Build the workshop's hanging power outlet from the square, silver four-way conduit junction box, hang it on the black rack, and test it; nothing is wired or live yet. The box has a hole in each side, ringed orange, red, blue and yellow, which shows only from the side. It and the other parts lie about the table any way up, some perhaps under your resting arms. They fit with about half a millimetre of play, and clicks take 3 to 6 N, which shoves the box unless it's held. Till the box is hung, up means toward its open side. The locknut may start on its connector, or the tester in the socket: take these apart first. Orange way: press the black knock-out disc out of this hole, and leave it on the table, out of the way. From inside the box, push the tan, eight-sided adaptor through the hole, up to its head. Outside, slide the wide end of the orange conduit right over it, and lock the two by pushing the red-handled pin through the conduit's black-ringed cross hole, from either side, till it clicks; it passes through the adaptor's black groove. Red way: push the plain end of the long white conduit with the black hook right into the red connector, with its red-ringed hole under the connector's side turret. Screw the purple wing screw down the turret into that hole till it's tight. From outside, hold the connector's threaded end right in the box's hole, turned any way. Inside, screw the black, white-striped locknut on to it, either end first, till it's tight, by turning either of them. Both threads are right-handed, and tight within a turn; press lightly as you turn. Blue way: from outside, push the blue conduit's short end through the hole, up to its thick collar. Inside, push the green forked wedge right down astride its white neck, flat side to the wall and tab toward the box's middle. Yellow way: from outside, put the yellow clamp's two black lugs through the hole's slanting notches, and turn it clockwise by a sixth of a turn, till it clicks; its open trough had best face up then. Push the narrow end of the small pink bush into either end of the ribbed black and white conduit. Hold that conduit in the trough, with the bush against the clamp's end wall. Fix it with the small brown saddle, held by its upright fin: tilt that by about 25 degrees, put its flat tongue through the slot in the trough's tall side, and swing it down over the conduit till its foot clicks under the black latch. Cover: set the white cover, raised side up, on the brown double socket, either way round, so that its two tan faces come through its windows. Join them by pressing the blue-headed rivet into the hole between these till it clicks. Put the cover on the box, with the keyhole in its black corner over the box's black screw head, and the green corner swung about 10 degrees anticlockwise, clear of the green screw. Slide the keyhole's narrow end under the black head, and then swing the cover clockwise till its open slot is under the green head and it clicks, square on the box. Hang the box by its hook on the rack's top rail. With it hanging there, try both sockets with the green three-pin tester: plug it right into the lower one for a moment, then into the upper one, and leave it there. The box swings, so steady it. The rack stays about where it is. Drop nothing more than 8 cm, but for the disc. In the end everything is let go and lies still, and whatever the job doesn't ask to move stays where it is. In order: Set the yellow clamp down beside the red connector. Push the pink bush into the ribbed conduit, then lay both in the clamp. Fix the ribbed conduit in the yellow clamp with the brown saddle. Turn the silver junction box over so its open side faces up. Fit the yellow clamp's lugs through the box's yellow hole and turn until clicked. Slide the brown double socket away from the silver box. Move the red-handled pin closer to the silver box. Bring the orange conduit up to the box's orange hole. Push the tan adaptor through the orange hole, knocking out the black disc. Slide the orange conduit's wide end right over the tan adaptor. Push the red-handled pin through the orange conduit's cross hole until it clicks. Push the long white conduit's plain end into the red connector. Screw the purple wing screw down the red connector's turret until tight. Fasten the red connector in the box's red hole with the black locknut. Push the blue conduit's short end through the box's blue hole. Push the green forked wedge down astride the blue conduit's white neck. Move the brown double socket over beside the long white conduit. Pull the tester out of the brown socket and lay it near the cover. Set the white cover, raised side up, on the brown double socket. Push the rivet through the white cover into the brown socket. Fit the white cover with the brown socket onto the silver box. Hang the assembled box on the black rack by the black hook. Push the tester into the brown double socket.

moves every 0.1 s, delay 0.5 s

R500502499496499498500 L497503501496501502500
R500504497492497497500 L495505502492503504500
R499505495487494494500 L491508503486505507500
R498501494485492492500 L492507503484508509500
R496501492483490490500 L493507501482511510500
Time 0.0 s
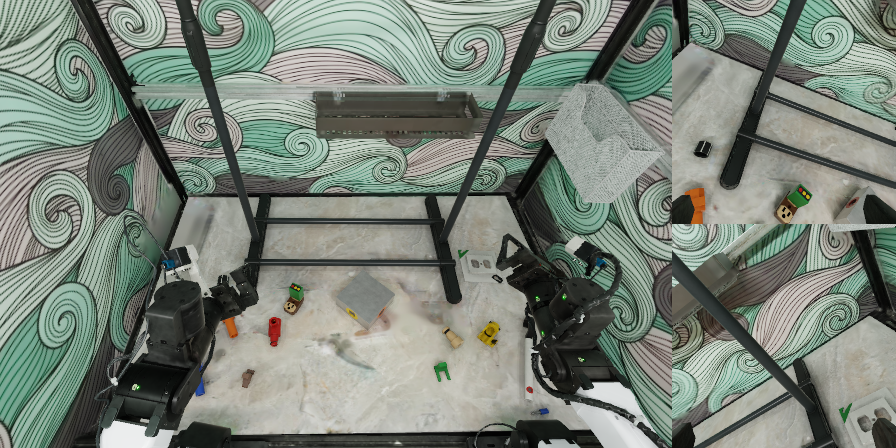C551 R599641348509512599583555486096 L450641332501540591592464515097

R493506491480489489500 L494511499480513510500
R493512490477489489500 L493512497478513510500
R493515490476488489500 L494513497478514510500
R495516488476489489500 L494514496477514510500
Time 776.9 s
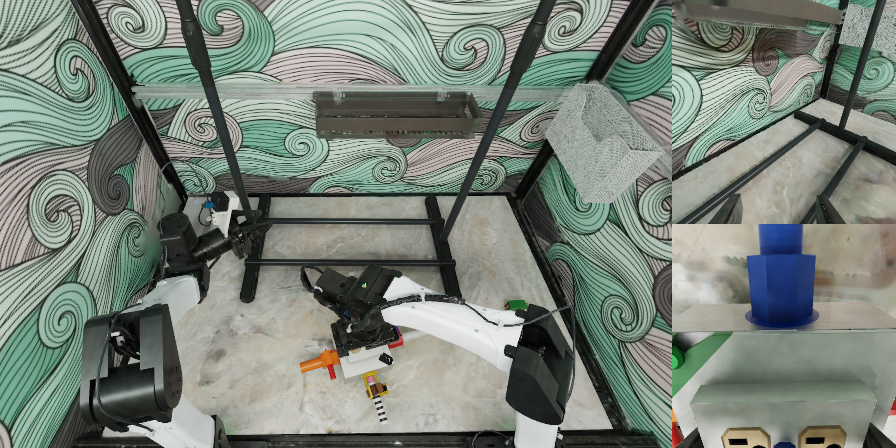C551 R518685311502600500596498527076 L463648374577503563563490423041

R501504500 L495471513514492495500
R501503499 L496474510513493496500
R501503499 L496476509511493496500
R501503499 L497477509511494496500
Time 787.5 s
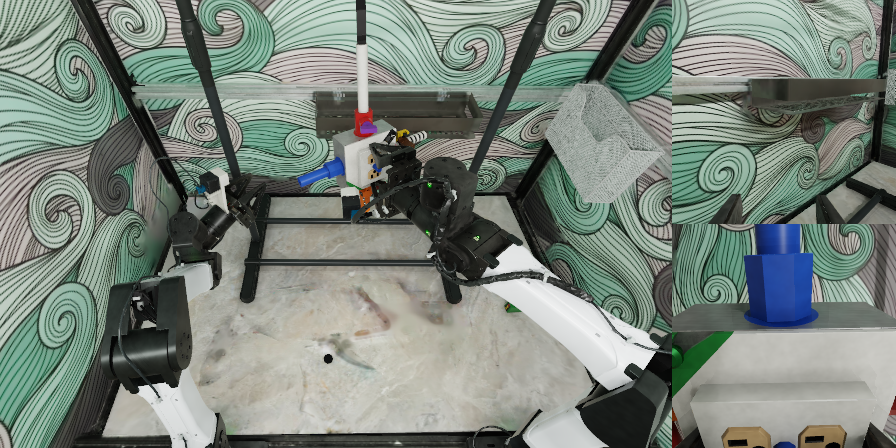C551 R520607371452512587493401509075 L459633388562474574577500436041

R498478503508500507490
R498485502506500505490
R499491502504500503490
R499494501503500503490
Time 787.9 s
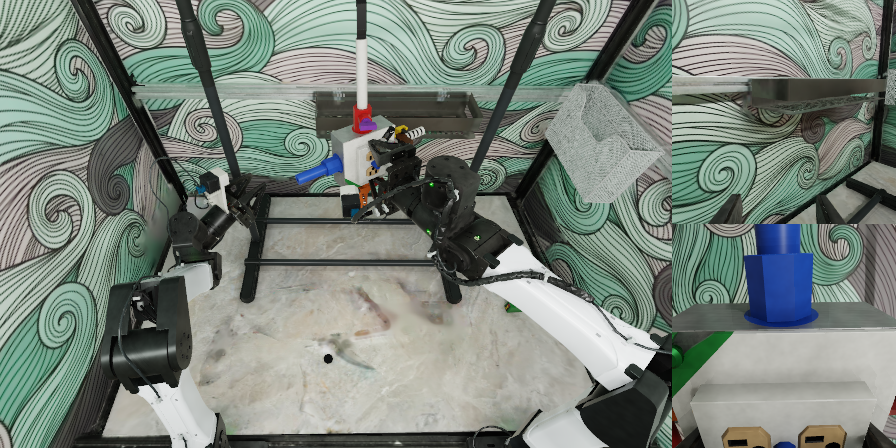C551 R519604371450508586495400507075 L459633388562474574577500436041

R500494500503500502490
R500493499503500502490
R501493499502500502490
R501494500502500502490
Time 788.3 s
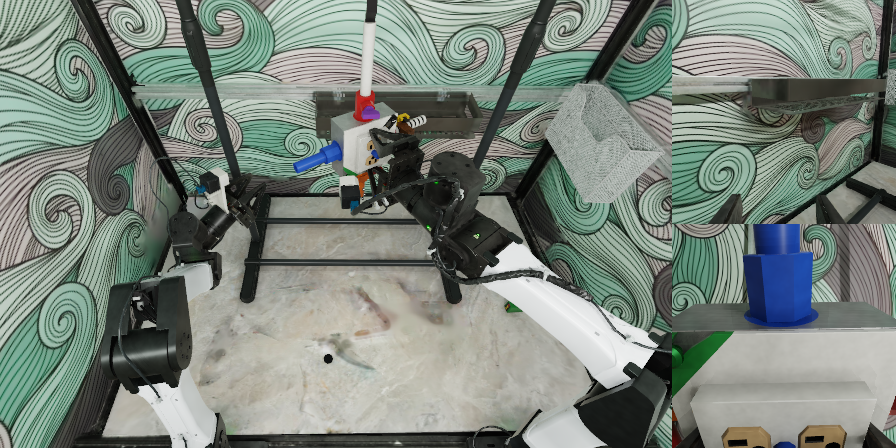C551 R518598372450500587500400500075 L459633388562474574577500436041

R501494500502500502490
R501491507503500503490
R500489514504500503490
R499488514504500504490
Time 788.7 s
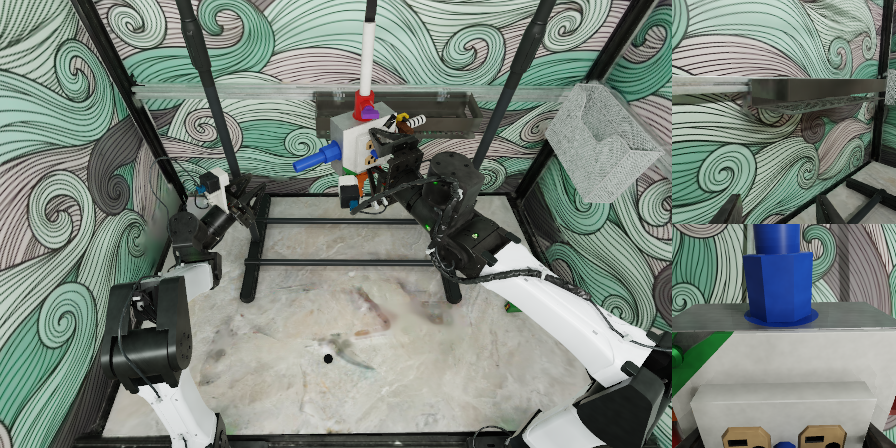C551 R518598372450499587500400499075 L459633388562474574577500436041

R501487516504500504490
R502485513504500504490
R501482511504500504490
R501482508504500504490
R501485507504499504490
R501488507503499503490
R501489509503499503490
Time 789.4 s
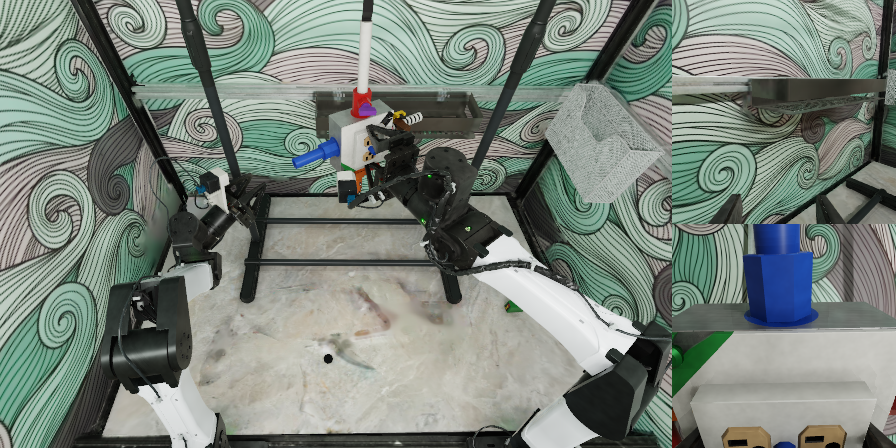C551 R517600377450499587500400499075 L459633388562474574577500436041

R501489510503500503490
R501489507503500503490
R501489503502500503490
R501489500503500503490
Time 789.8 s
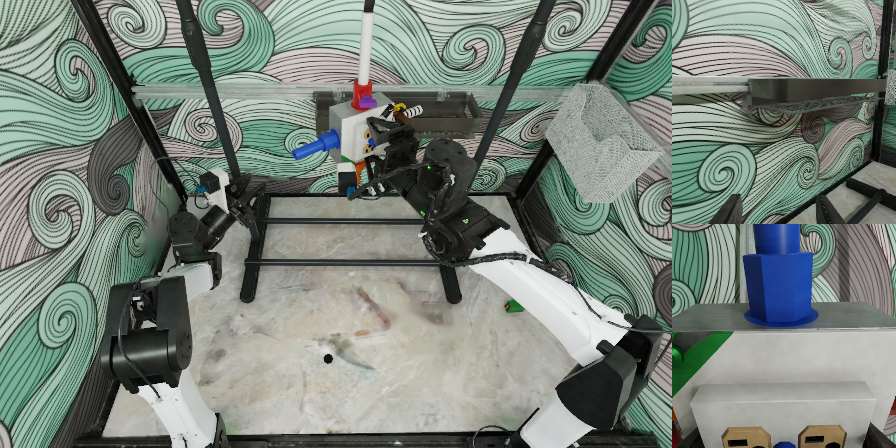C551 R517598380450497587501400498075 L459633388562474574577500436041

R501488499503500503490
R501488499503500503490
R501488499503500503490
R501488499503500503490
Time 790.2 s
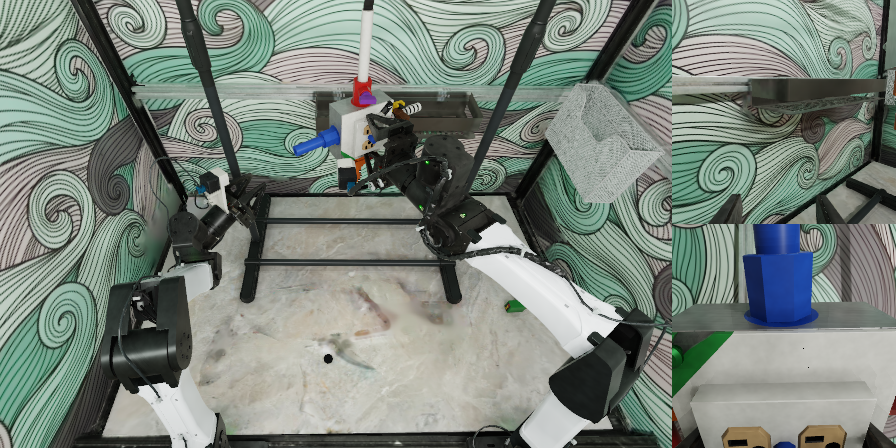C551 R517598383450497587502400498075 L459633388562474574577500436041

R501489499502500503490
R501492500
R501494500
R500497500
R500498501
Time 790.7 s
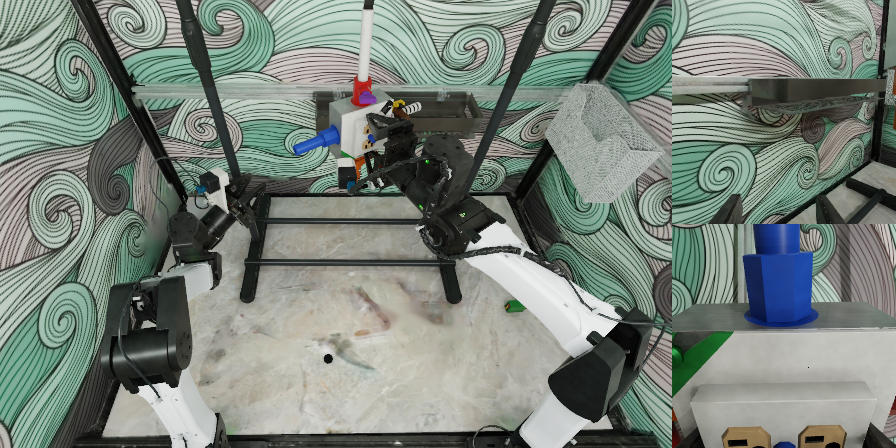C551 R517597383450497587502400498075 L459633388562474574577500436041

R500498501
R500499505
R500499510
R501500514
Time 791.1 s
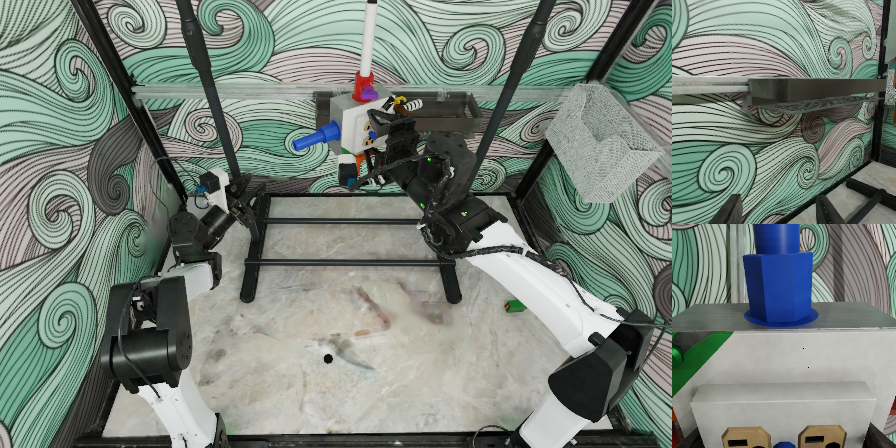C551 R518595382450495587504400497075 L459633388562474574577500436041

R501501515
R501501514
R500499512
R499499509
R498499507
R499501505
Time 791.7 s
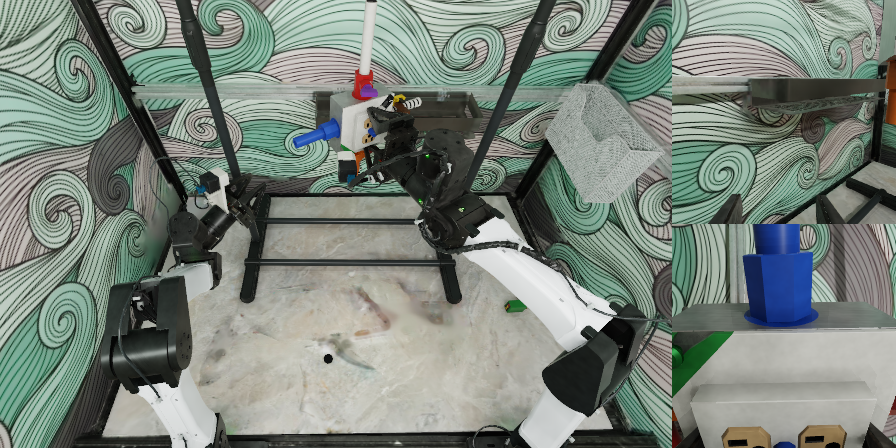C551 R518596386450495587504400497075 L459633388562474574577500436041

R499502503
R499501501
R499502500503499501490
R499505500
